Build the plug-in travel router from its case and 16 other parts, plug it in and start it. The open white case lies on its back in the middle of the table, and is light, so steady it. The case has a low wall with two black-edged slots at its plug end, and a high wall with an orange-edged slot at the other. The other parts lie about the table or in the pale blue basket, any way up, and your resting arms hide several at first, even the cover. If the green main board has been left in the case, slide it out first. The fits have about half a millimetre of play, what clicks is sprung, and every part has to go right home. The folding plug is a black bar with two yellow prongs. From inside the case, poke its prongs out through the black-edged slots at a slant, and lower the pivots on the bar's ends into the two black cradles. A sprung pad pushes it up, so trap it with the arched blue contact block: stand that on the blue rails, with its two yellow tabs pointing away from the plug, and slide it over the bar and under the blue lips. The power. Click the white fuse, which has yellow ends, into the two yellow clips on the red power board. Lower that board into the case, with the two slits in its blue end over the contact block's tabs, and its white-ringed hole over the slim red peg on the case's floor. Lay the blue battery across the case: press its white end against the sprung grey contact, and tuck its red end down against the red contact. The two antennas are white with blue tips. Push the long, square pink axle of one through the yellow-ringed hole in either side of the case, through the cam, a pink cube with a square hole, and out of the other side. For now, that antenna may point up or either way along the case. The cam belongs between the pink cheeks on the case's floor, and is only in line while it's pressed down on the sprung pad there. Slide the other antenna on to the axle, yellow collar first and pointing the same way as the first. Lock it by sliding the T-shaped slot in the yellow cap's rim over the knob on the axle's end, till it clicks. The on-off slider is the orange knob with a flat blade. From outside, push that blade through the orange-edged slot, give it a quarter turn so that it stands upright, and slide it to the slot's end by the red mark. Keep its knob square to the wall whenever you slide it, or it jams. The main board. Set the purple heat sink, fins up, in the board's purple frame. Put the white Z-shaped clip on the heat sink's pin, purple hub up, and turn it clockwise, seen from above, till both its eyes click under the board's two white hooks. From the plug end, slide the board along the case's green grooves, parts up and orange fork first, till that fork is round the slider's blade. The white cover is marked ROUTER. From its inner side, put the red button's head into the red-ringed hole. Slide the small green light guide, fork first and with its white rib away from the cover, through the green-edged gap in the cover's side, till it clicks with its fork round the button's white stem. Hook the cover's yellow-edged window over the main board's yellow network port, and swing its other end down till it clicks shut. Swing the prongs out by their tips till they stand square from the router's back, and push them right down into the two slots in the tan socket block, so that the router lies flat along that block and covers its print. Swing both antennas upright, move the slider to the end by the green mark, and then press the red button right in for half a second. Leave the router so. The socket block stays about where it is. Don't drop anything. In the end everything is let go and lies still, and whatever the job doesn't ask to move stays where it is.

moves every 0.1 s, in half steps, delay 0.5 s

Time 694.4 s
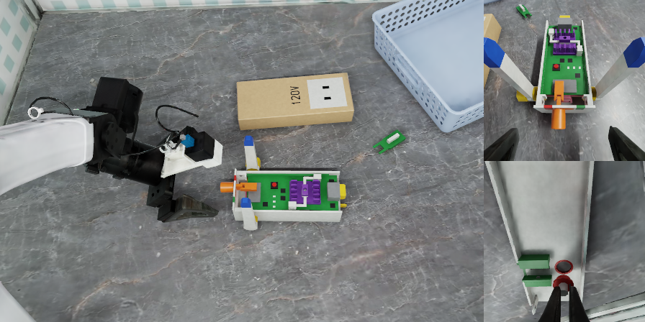C561 R611672282500600501588500452008 L472664325577564497496501400089

R502496504
R502496504
R502496504
R502496504
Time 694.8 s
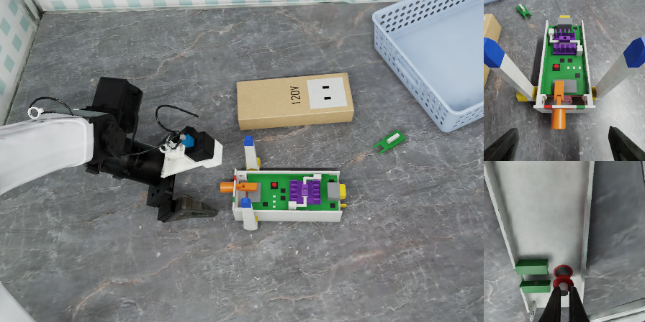C561 R612673282502600502588500452008 L472664325577564497496501400089

R500496502
hold
hold
hold
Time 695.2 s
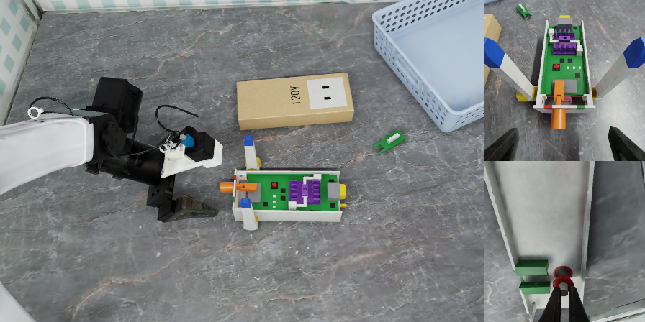C561 R612673282502600502588499452008 L472664325577564497496501400089

hold
hold
hold
hold
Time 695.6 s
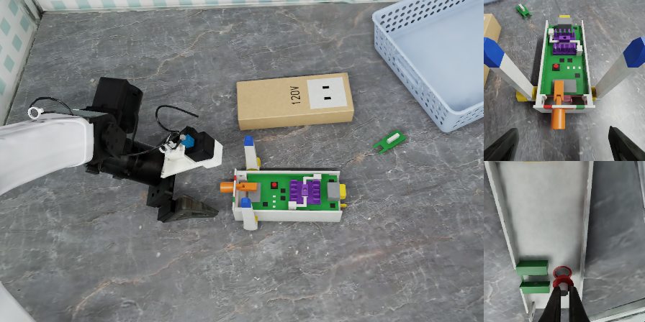C561 R612672283503600504588499453008 L472664325577564497496500400089

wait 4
R498502500496500502500
R498504500492500502500
R498508502488500503500
R500510502484500503500
R504506504488502501500
R508502506492504498500
R506504504496504498500
R506506504
R506508502
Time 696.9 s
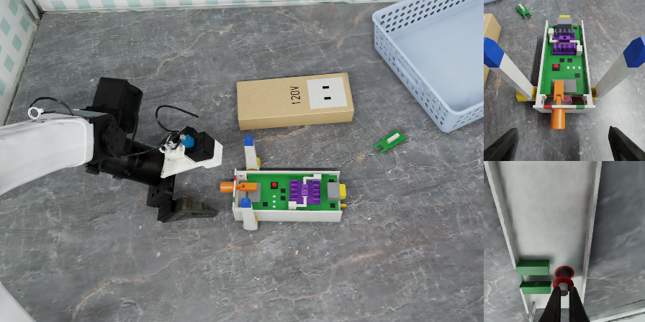C561 R611674282501600500589499455008 L472664325577564497496500400089

R504510502496504500500
R504510502
R504510502
R504510502
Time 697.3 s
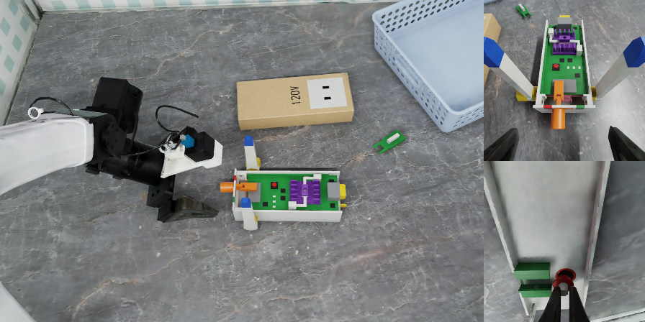C561 R611674282501600497589498455008 L472664325577564497496500400089

R504510502
R504510502
R504510502
R504510502
R504510502
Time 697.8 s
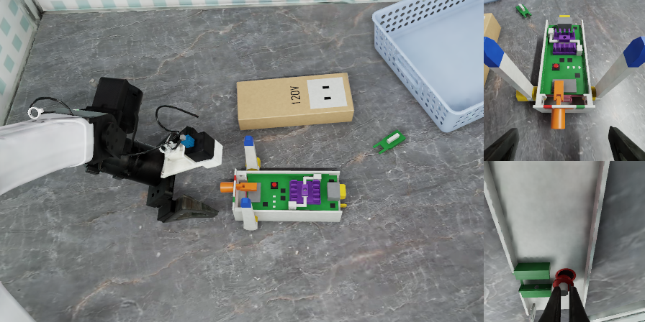C561 R611674282501600497589498454008 L472664325577564497496500400089

R504510502
R504510502
R504510502
R504510502
R504510502
R504506502
R504504502
R506500502
R508496500
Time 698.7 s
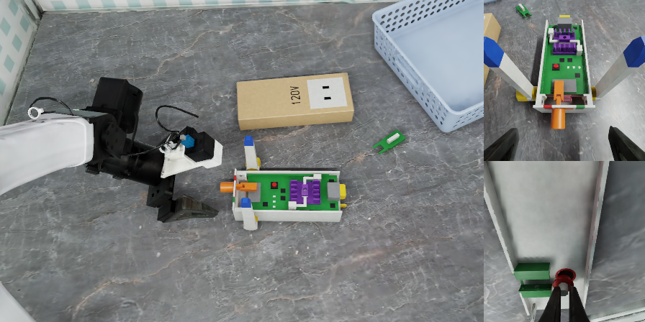C561 R611674282500600496589498454008 L472664325577564497496500400089

R508496500
R508494500
R508494502
R508496502
R508496502
R506494502
R506496502
R504496500
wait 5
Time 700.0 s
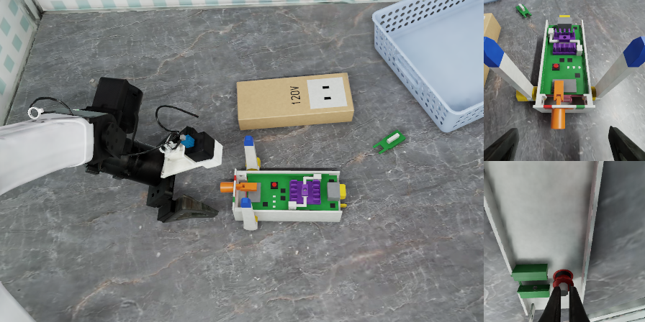C561 R612674283501600495589497454008 L472664325577564497496500400089

hold
hold
hold
hold
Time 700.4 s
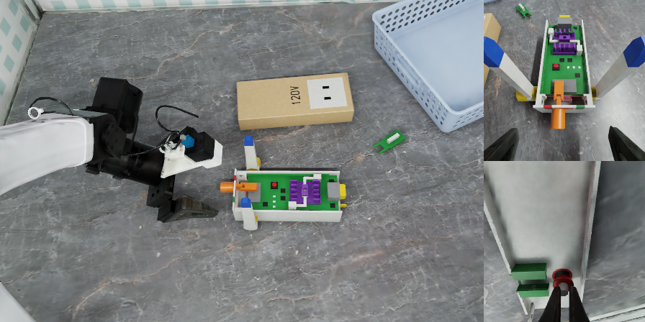C561 R612674282501600495588497453008 L472664325577564497496500400089

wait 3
R498500504
R496500506
R496500506
R496502504
R496502504
R496502504
R496502504
R498504504
R498506504
R500506502
R500508504
R500510504
R500510504
R500510502
R498510502
R498510500
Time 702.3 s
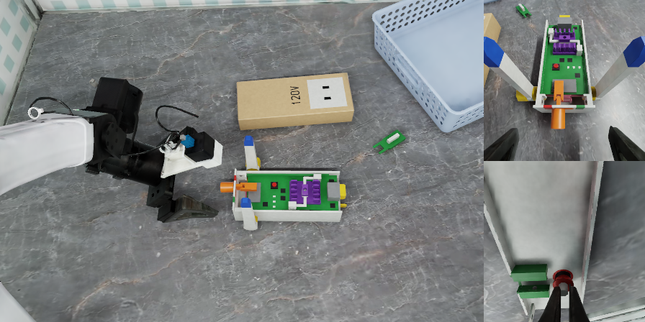C561 R612674283500600494588497453008 L472664325577564497496500400089

R498510500
R498510500
R496508498
R496506498
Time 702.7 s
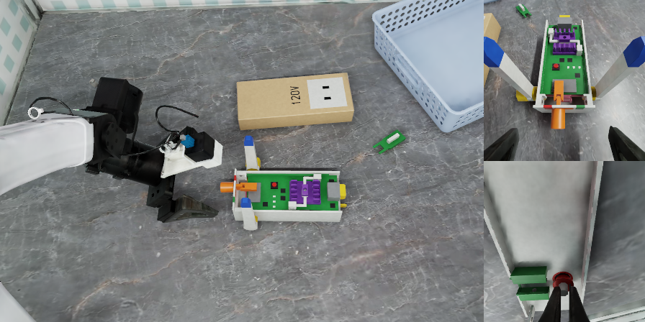C561 R612675283501600494588497453008 L472664325577564497496500400089

R496504498
R498504496
R498504496
R498504496
R498504496
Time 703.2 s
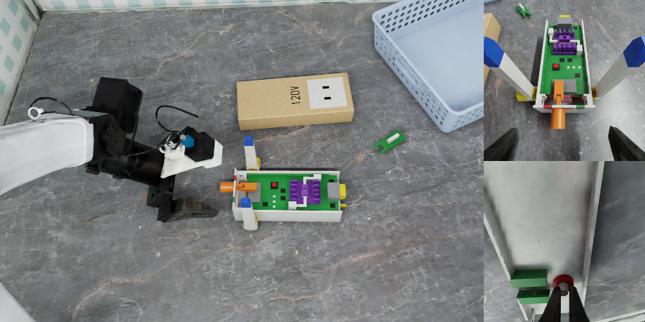C561 R612675283501600495588496453008 L472664325577564497496500400089

R498504496
R498504496
R498504496
R498504496
R498504498
R498502498
R498500500
hold
R500500500500502500514
R500500500500500500509
R498500500500500500505
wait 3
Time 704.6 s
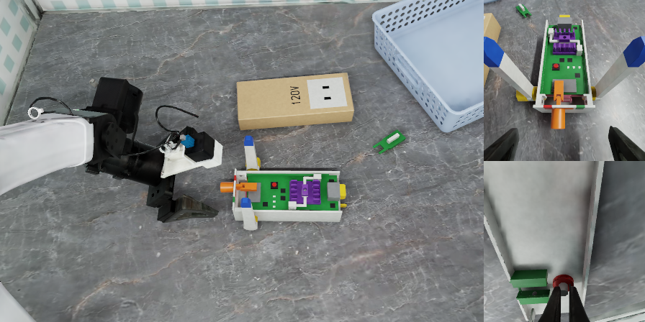C561 R612675283502600495588496453010 L472664325577564497496500400089

hold
R500496498
R500496498
R500486498
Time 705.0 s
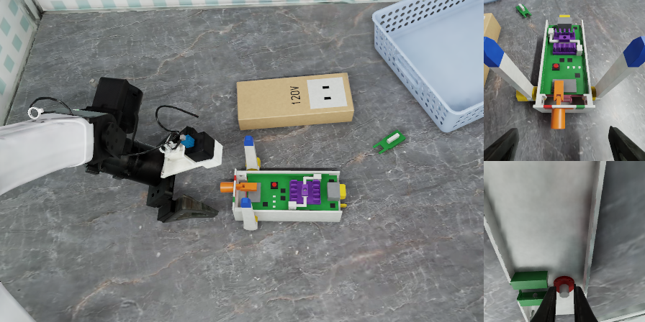C561 R612676283502600495588496453018 L472664325577564497496500400089

R500474500
R502464502
R504454508
R507460510504500498540
R502472508504500500540
R503480518504500500540
R504484530506498502536
R508484532508498500526
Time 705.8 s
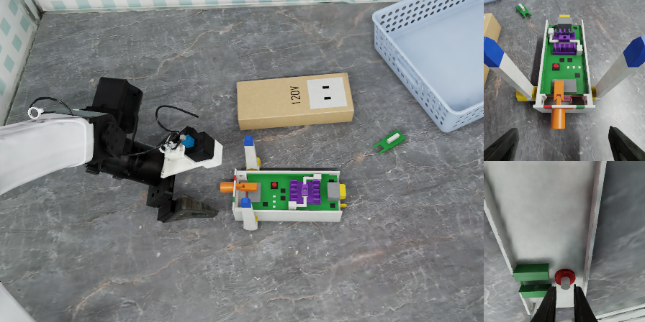C561 R612673283501600494588496453018 L472664325577564497496500400089

R506488532508500502509
R503492528508500502500
R504492532508500504500
R506492532508500502500
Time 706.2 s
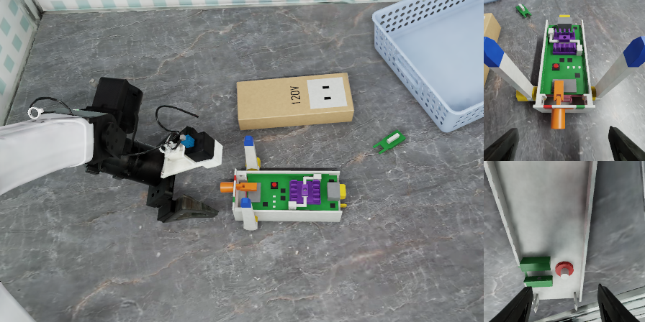C561 R612670284501600494588496453074 L472664325577564497496500400089

R506492530508500502500
R506492530508498502500
R508492532508498502500
R507492528508500502500
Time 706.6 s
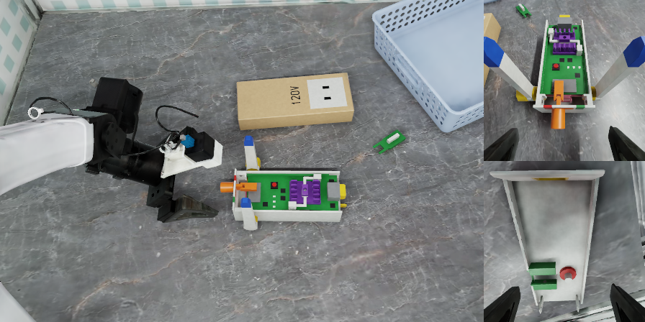C561 R612669287501600496589498454091 L472664325577564497496500400089

R505492522506500500500
R505494518
R505494518
R507494516
